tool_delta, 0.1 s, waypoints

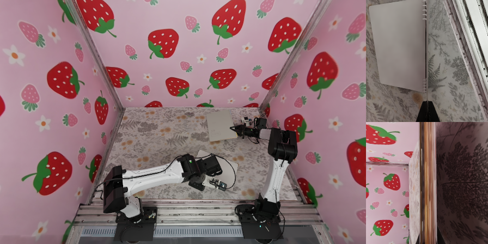R 338 836 621, -86 27 44, 29 96 -1, 9. L 90 724 239, 28 94 18, -39 28 -87, 3. Camera 887, -1 77 63, 100 1 0

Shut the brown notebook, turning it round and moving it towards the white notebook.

R500500500500500501491 L502484501485488459497
